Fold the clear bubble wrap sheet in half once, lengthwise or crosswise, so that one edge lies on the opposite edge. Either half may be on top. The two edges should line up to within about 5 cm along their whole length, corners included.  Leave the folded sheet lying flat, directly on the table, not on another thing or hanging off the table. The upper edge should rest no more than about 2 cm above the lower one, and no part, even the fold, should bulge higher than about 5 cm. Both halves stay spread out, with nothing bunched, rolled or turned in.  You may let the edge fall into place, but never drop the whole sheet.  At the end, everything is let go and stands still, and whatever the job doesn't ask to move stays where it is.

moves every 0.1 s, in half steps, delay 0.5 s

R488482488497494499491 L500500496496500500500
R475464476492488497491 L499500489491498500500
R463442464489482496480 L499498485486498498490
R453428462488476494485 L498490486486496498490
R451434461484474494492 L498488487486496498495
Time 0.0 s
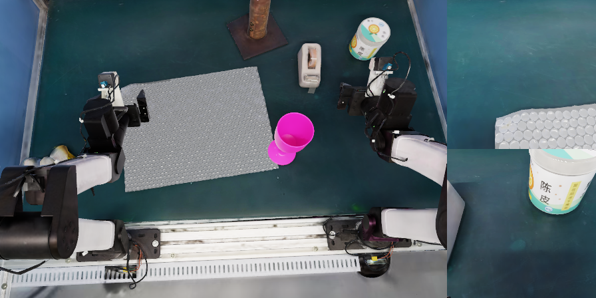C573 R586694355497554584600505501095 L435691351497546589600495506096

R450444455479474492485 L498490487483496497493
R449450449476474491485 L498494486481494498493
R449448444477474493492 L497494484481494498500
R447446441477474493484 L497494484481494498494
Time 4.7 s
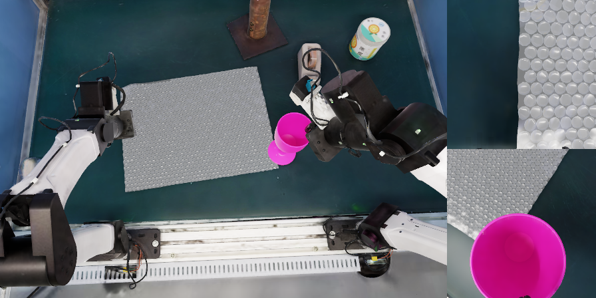C573 R541662309466588532575505566000 L432700333494591541598498520051

R496526511 L504526498
R501526511 L504528494496504497500
R502524510 L503530492496504497500
R505520506 L504530489494504496500
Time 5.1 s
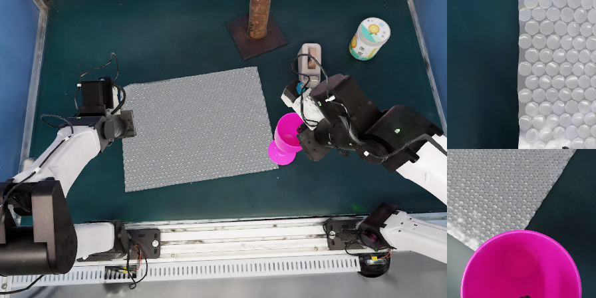C573 R538667312465588533574505567000 L432702334494591540598498519051

R509516505 L504530489494504496500
R505514502 L504526489495504498482
R502512499 L504524489495504498482
R499510498 L503524488495504498491
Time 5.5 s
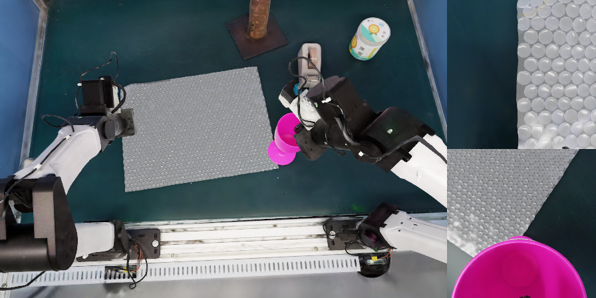C573 R538669313464587534574505567000 L432702336494591542598498519051

R499510498 L503524488495504498500
R499510498 L502520490495504498500
R499510498 L502512495
R499508498 L502504499499502498477
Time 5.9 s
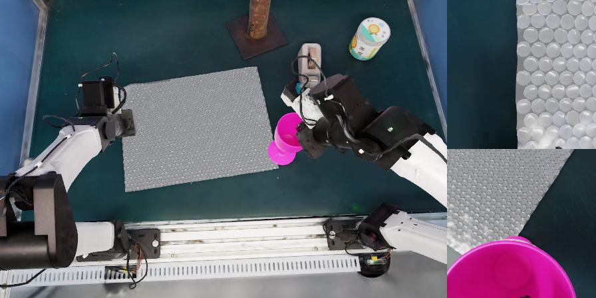C573 R539670314465587534574504567000 L432703336494591542598498519038

R499504498 L502502499499500498477
L500504496500500500488
L498502496
L498502496
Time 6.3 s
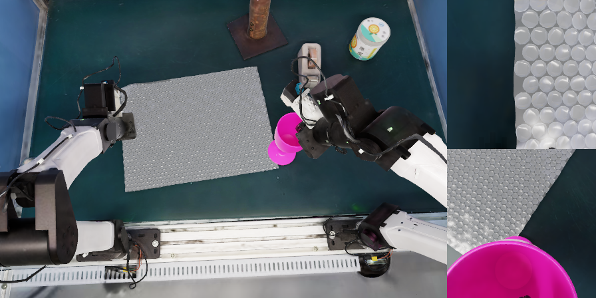C573 R539671314464587533574505567000 L432706334495592540598498517033

hold
L498500496498500501490
L498500496498500501490
L498502496498500501493
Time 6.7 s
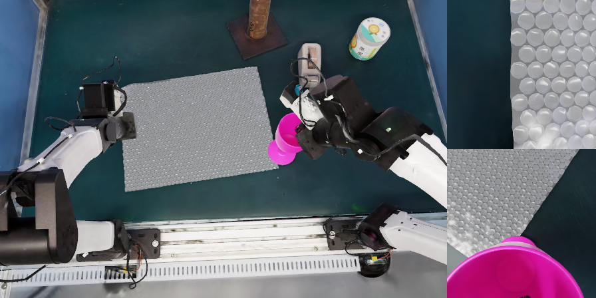C573 R539672314463587532573506568000 L432706335496591541599497516011

L498502496498500501493
L498502496498500501493
hold
hold
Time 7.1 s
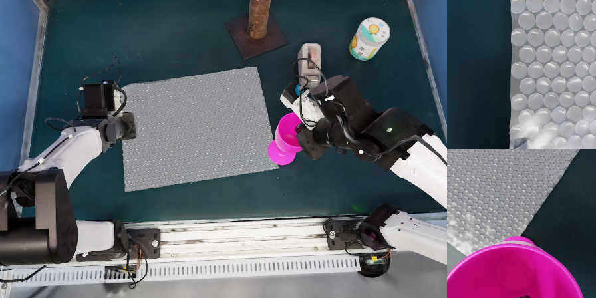C573 R539672314463587532573506568000 L432706335496591541599497517008

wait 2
L482488495
L466476494
L450454493
L447434496
L469436508504504498493
L500420518508506498493
L524412517505508497493
L531400518507506497493
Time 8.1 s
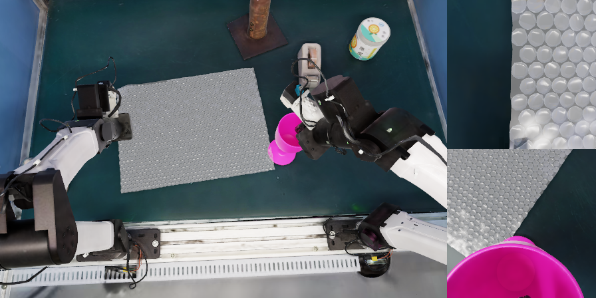C573 R539672314463587532573506568000 L428706333495592539598498518008

R503492496 L543394520507504497493
R505484491 L548400513505502497493
R506476488 L554404507
R503476492 L537428504503496496493
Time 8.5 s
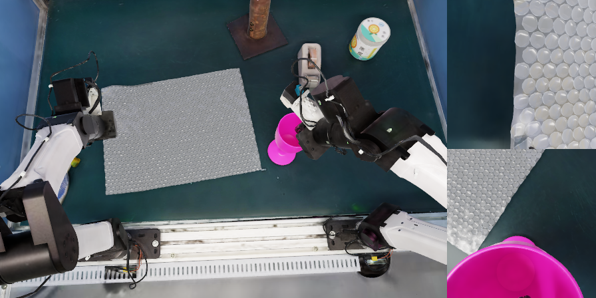C573 R539672314463587532573506568000 L422698332493593537598499520008

R506464493502502499500 L540428505504494498493
R510454493503504501500 L547428506504492498493
R517444490503506501500 L561414513506494499493
R514454493503506501500 L544430512508494498493
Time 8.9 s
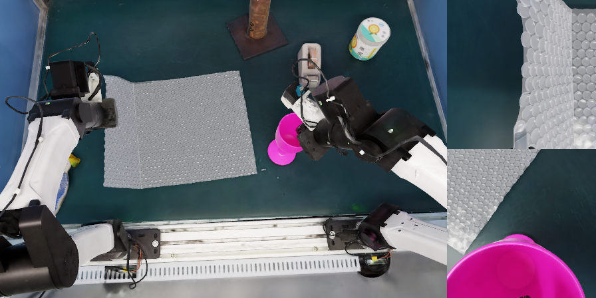C573 R540671313463587532573506568000 L427685334496592538599499515008

R526464499500514500500 L543440511504490500493
R539472508499522498500 L550444507503490501493
R551468513499528498500 L567432515504492503493
R538470511502522499500 L551446513504492500493
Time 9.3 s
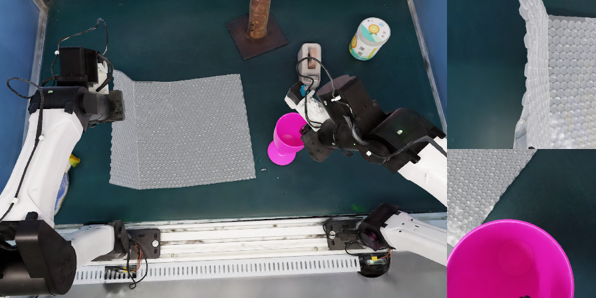C573 R541668311463587532573506568000 L435676335496593537599499514008

R540472510502522499527 L550454512504490503493
R545478512502524499527 L555460509502490504493
R557476517502528499518 L573450514504492505493
R542476513504520500500 L557458513505492502493
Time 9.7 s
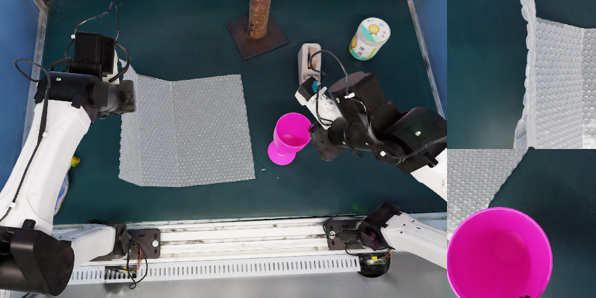C573 R545663311465587534578506563000 L443667336495592538599500513008

R542476513504520500531 L553466510505490502493
R549480514503522501531 L561472511504488503493
R562480519502528499515 L578470516505490502493
R542480513502518499500 L561474513507492501493
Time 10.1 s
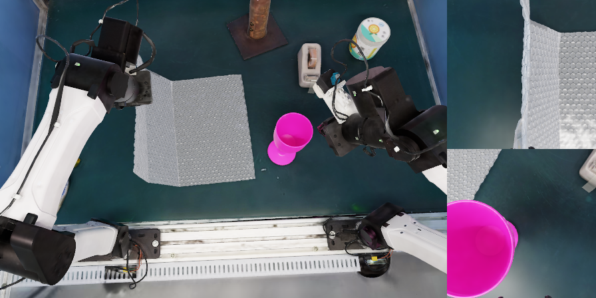C573 R552661312470588538585506553026 L453662337493593537599502513008

R532480511503514501525 L558484510505490502493
R532480511504514500525 L562490510506490504493
R542480513504518500512 L582492519506490504493
R529482510504512500500 L563494512505492502493
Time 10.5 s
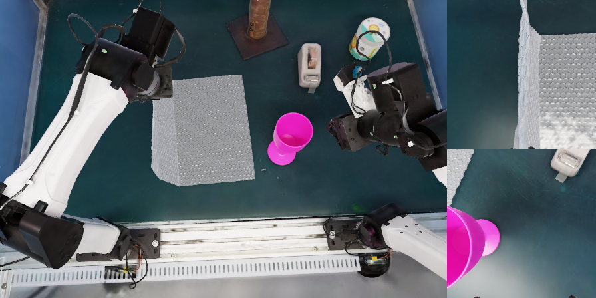C573 R560660314476588542591506540057 L463658339491593537599504513008

R522482509504508500514 L557502513506490504493
R518482509504506500514 L559508512507490506493
R522482509504508500507 L574516516508492507493
R513482509504506500500 L562512510506494504493
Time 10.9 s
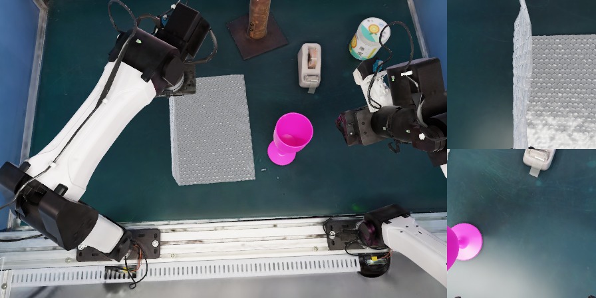C573 R567659316481588544595506529082 L474658340489592537599507513008

R505482506 L554518512504492505493
R498482505 L555522514504490503493
R498482505 L567536515500490504493
R498482505 L554532505500494504493
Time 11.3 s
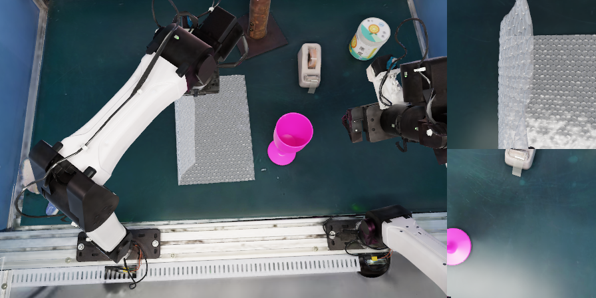C573 R572659317485588546597506522095 L484661342486592536599510514008

R498482505 L548536504499494503493
R498486505 L537532504499492498493
R498496501 L542534509501492497493
L541536507500494496493
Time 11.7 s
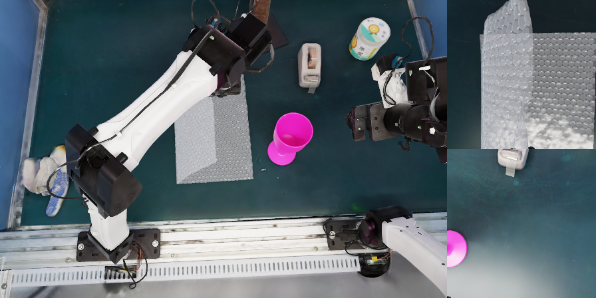C573 R573659317486588546598506520095 L494666344483592535598513514008

L536522505502496495493
L533516504501496493493
L531514505503496492493
L531516505503496492493
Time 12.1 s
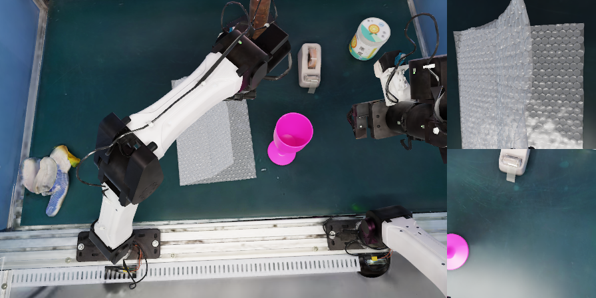C573 R573656318485587548598506520095 L500674344480593532598516515008

L529518501501498493493
L527520501501498493493
L527520501499498494493
L526524499
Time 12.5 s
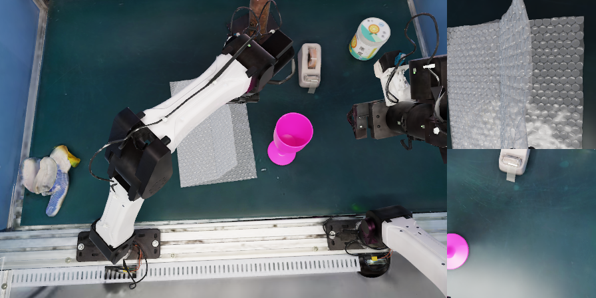C573 R573656318485587548598506520095 L502679344478593529597518516008

L523524498
L521516499
L521510497
L518510496
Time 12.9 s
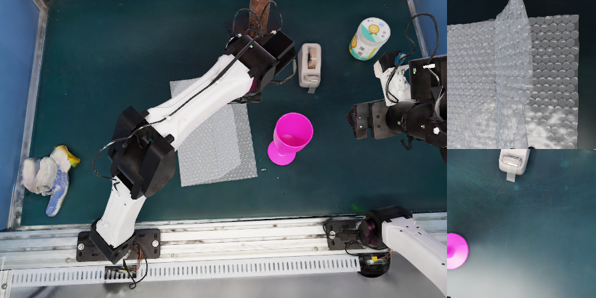C573 R573656318485587548598505520095 L503681345479593529597517516008

L518510496
L518510496
L513508496
L510504498
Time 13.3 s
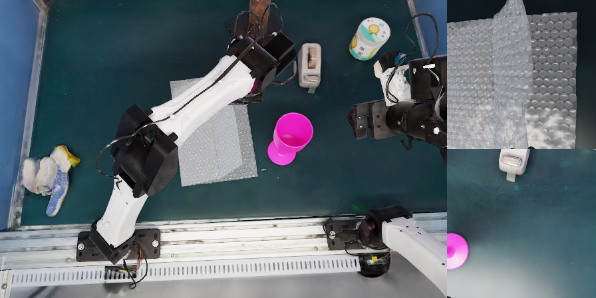C573 R573656318485587548598505520095 L504683346480594528597516516008

L504498500
hold
hold
hold
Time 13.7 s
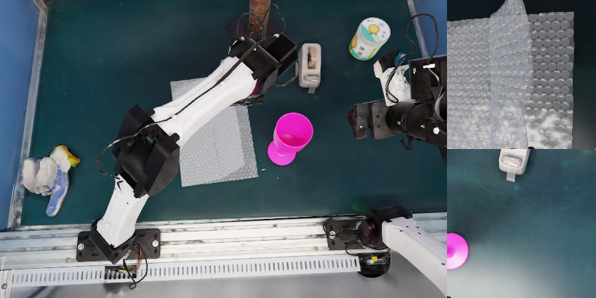C573 R573656318485587548598505520095 L506684345480594528597516516008

hold
hold
hold
hold
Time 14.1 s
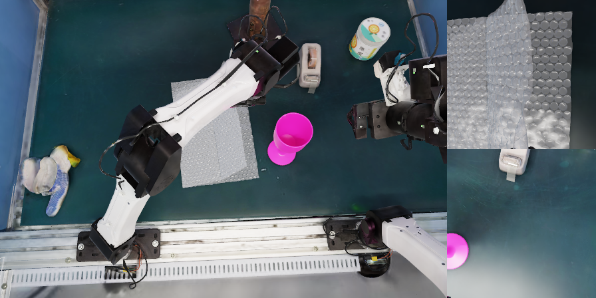C573 R573657318485587548598505520095 L506685345481594528597515517008

hold
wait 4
L500500500500500500514
L500500500500500500514
L500500500500500500511
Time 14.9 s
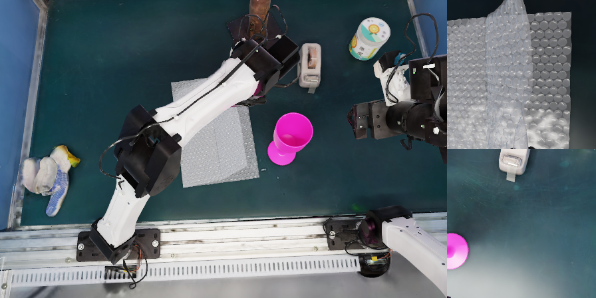C573 R573657318485587548598505520095 L507684345481594528597515517008

hold
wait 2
L491476495500500500519
L483452493500500500519
L464428486505500497535
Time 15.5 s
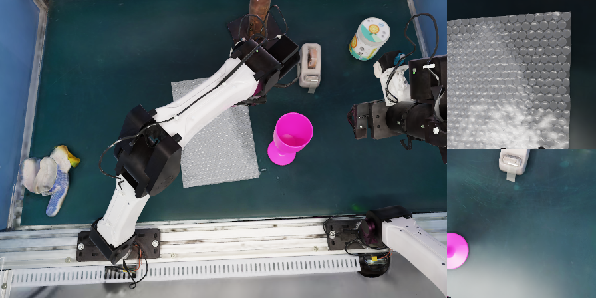C573 R573657318485587548598505520095 L507684345481594529597515517021

L446410475508500494526
L431412466515502490531
L428424470518502487519
L436446482521500488510
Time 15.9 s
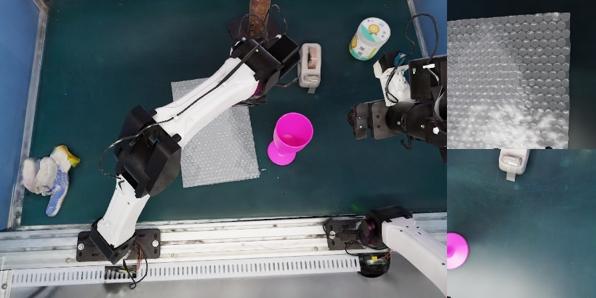C573 R573657318485587548598505520095 L507684345481594529597514517035

L454464496521500488500
L473478504516500492500
L477478507516502492513
L475476508516500492513
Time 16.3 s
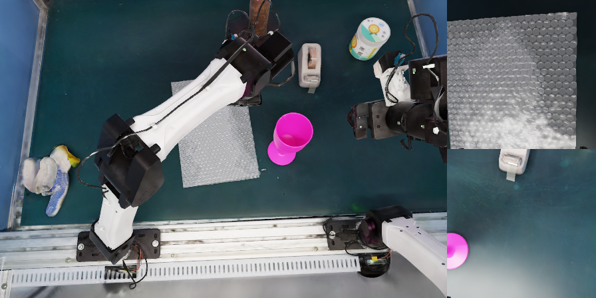C573 R573657318485587548598505520095 L501674340484594531598511517078

L469476504515500495507
L470470503517500494500
L473472504517500494500
L470474503515500495500
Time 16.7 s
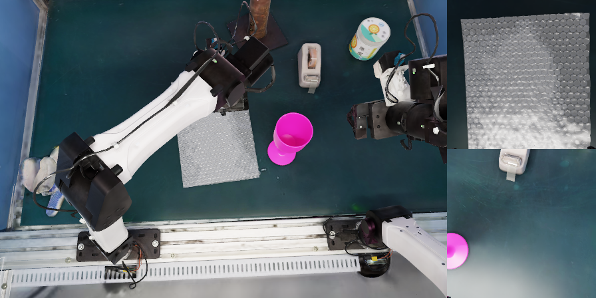C573 R573657318485587548598505520095 L495670337489592536598505517086

L470474503515498495500
L476478505513498496500
L481480507510498498500
L484482508509498500500
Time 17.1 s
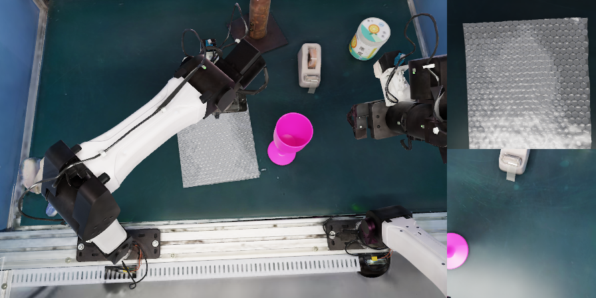C573 R573657318485587548598505520095 L492669336492591540599502516095

L484484508509498500500
L484486508509498500500
L484484508509498500500
L485486505506498499500
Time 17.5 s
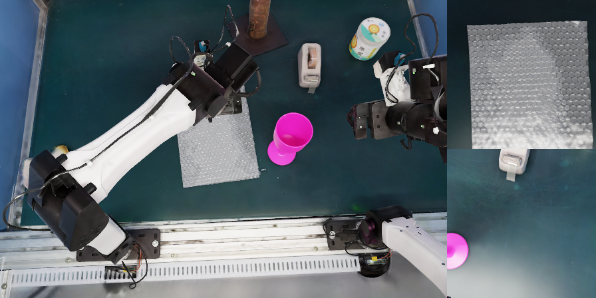C573 R573657318485587548598505520095 L491668335494590543599499516095

L491488504
L496496502
hold
L499504498
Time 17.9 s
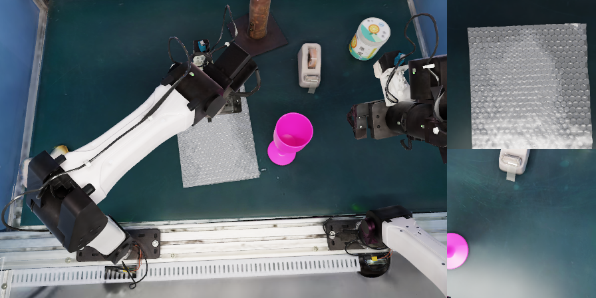C573 R573657318485587548598505520095 L490668336494590544599499516095

hold
hold
hold
hold
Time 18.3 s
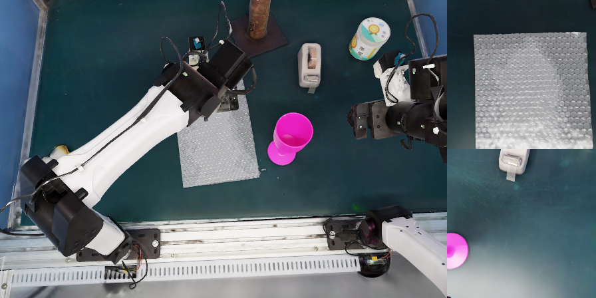C573 R573657318485587548598505520095 L489666337494589546599498517095

hold
hold
hold
hold
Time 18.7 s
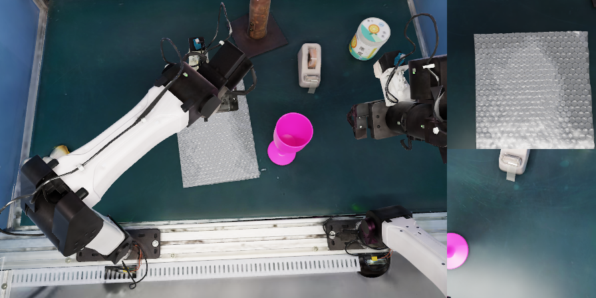C573 R573657318485587548598505520095 L488666336494589546599498517095

hold
hold
hold
hold
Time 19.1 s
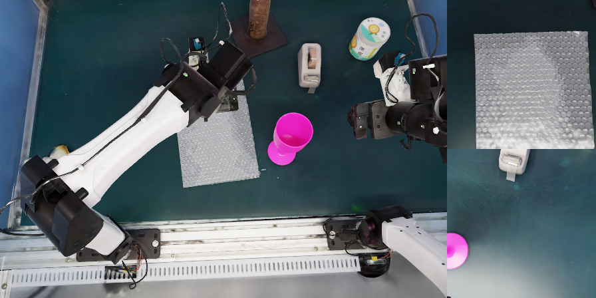C573 R573657318485587548598505520095 L488666336494589546599498517095

hold
hold
hold
hold
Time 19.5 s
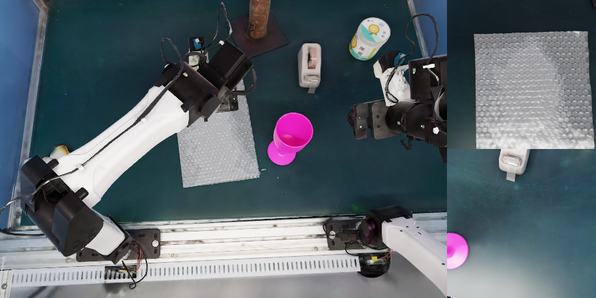C573 R573657318485587548598505520095 L488666336494589546599498517095

done
